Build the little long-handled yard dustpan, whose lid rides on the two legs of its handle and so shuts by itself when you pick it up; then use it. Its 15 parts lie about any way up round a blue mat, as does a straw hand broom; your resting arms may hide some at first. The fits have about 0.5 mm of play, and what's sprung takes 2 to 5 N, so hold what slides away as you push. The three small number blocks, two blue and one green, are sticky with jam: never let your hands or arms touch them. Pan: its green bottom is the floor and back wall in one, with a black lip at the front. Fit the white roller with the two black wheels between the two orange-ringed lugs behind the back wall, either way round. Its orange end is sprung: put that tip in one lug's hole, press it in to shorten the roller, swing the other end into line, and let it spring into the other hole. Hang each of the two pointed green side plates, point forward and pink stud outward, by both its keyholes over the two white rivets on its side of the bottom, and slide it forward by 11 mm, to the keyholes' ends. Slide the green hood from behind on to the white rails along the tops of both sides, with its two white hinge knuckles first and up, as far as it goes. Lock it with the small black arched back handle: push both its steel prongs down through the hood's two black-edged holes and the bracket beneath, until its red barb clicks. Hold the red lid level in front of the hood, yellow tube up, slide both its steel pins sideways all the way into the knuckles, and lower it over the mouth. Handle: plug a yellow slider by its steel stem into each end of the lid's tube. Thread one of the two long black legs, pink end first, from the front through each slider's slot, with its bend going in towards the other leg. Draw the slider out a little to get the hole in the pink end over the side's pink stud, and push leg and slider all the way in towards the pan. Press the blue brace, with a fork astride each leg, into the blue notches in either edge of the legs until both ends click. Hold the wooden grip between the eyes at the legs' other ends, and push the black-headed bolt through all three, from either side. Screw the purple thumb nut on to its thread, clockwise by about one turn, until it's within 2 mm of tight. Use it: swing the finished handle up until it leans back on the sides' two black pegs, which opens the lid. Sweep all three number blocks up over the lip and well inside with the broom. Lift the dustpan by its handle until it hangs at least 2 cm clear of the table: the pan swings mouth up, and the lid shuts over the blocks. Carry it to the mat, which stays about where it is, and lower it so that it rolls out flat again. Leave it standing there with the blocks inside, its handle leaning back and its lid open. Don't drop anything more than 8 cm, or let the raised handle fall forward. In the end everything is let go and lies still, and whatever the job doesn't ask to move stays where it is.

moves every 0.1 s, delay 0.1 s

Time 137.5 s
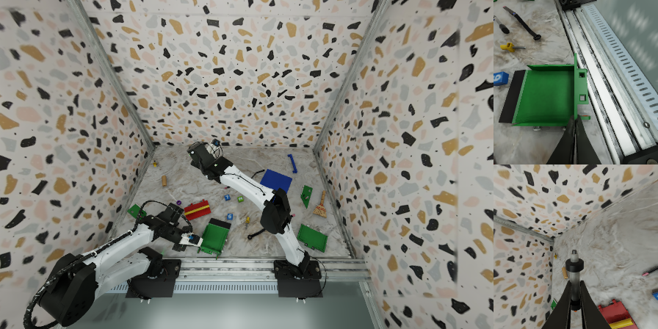C550 R447651388463555574577563492012 L459711305572566481473501404004

R513417468516506509490
R512430474513505508490
R515428469513504508490
R519429466513505508490
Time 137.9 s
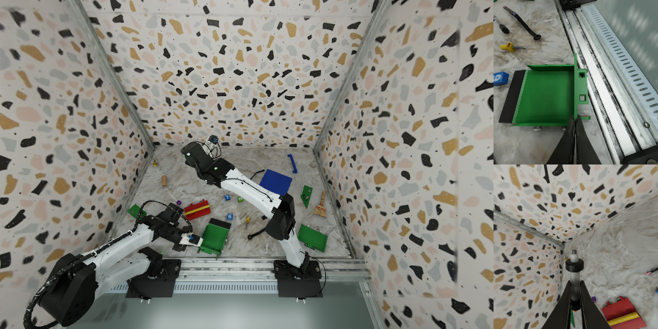C550 R446633378461544581574568499012 L459711305572566481473501404004

R522430456514504506490
R522428448514503506490
R521444461511503505490
R520462467508503500490
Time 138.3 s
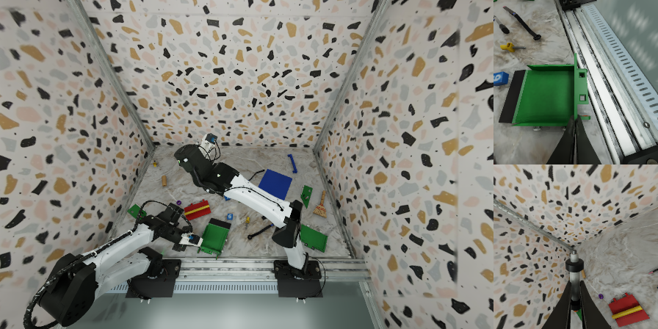C550 R447616364459532585570571507012 L459711305572566481473501404004

R516478467506502496490
R513484461506500493490
R512484468505499496490
R513488467505498494490
